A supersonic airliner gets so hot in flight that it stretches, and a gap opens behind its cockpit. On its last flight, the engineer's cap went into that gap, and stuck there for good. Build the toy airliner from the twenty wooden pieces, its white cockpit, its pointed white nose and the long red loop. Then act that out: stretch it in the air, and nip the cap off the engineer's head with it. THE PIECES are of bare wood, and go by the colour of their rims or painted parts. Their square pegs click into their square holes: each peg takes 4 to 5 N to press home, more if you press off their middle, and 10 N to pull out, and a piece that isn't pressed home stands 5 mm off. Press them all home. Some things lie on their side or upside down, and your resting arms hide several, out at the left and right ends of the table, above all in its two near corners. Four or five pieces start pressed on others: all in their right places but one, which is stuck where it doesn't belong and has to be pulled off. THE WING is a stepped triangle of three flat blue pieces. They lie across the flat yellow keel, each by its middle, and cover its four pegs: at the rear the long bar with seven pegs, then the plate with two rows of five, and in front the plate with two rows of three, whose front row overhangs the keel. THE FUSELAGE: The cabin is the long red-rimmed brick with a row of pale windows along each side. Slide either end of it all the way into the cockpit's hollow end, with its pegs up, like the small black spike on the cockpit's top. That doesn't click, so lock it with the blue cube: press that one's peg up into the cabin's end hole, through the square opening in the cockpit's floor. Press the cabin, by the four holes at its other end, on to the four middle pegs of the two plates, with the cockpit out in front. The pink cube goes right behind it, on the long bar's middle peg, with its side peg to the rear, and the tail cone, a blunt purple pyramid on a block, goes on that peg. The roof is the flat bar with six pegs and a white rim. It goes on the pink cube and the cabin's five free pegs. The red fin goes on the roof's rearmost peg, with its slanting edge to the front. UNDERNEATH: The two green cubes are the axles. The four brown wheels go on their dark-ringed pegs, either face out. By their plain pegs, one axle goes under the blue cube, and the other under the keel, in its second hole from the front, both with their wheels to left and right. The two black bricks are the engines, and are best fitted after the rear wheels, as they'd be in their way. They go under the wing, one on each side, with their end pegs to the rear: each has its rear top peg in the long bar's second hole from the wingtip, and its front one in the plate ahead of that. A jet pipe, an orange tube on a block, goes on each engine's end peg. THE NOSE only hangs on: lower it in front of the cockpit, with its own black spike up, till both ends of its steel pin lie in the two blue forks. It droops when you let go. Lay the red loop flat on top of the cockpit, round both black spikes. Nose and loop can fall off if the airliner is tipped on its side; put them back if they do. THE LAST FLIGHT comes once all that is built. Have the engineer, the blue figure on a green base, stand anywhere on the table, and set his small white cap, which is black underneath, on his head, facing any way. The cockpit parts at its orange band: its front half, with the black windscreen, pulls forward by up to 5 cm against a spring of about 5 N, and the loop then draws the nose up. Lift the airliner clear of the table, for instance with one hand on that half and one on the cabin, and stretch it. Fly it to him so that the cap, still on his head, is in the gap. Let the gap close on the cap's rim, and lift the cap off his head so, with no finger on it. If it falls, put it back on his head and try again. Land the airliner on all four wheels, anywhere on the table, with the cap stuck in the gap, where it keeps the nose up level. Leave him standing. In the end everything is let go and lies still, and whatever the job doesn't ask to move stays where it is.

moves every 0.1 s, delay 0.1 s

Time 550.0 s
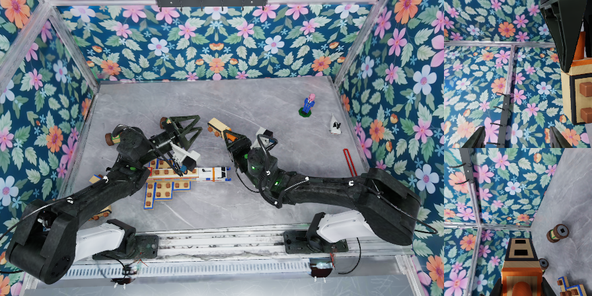C559 R505667365451515586520598494031 L484649362585494552506600503053

R485489506508490480490 L481526509471489500500
R485493506508490479490 L480527511468488500500
R486495505507489478490 L477531511467486499500
R485495504507488478490 L476534510465486499500
R486494504507487478490 L475535506465485499500
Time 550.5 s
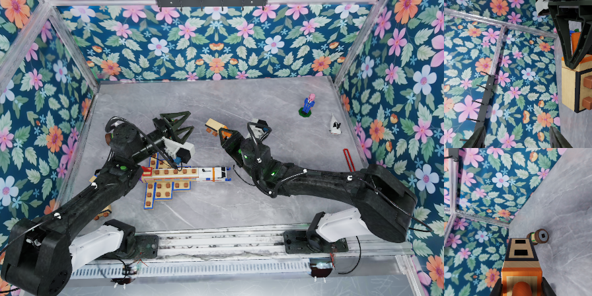C559 R503670369451527583548588500031 L477650365578504562511597480053

R487494504507487478490 L474534504466485499500
R488495504506486479490 L473534500466484498500
R488495504506486479490 L472536498466484498500
R489495503506485479490 L472537495466483498500
R489494503506484479490 L471537492467483498500
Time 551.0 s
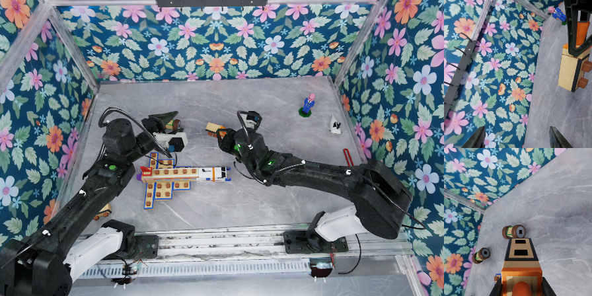C559 R502674372452541578573568509031 L468653367567519572523587456053

R490494502505483480490 L470536489468482497500
R490494502505483480490 L469536486468482497500
R491495501504482481490 L469535483469481497500
R491495501504482481490 L469535481469481497500
R493495501503481482490 L469535477469481497500
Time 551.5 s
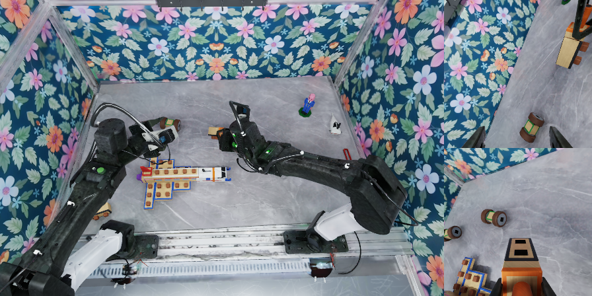C559 R502678373455555570588543522031 L458657364554535577539570440053

R493494500503480482490 L468535475469480497500
R493494500503479483490 L468535475470480497500
R493494499502479483490 L468535475470479497500
R491495501502478484490 L469538479470479498500
R489495503501478484490 L470539482470479498500
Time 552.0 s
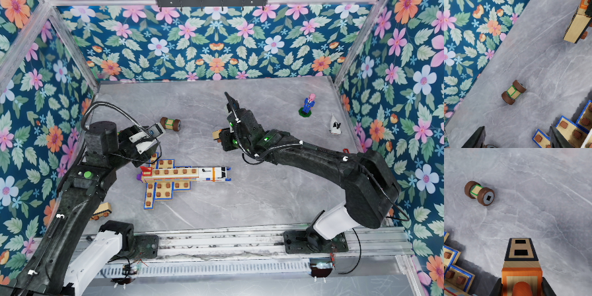C559 R504681374459568561590518540031 L448661358539551577558551436053

R486496505501477485490 L470539487470479498500
R484496507500476485490 L470538490470478497500
R483498507500476486490 L471539490470478497500
R484498507499475487490 L471537488471479497500
R485499506498475488490 L472534485472479497500
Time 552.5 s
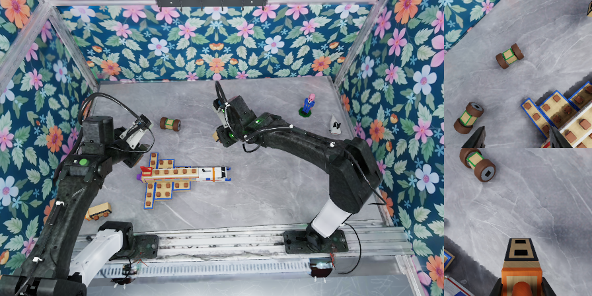C559 R502684378465580549580499560031 L437668358524569568577530443053

R486500506497474488490 L472530483474478497500
R487501505497474489490 L474528481475478497500
R488502503496473490490 L473528479475478497500
R489504502495473491490 L473526477475478497500
R489504501494473492490 L473524476475478497500
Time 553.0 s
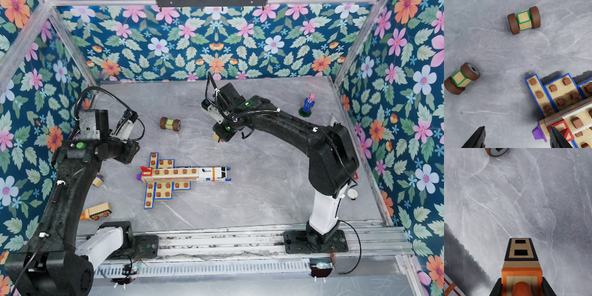C559 R500688382471589534560489579031 L427674358511582557591515461053

R490504500494472493490 L475523474475478497500
R491505498493472494490 L476522472475478497500
R492506497492471495490 L477522470474477497500
R493506496491471496490 L478520468474477497500
R494508494490471498490 L478519467474477497500
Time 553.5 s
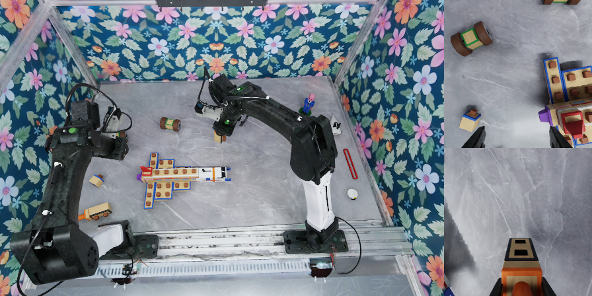C559 R500692385476595518533491594031 L417677356501591542599505486053

R496508492490472499490 L479518465475477497500
R496512490490475500490 L482517464476479497500
R495515489491478502490 L485516465477481497500
R493510490493484503490 L492514468480487498500
R490509491495489505490 L498511472484492498500
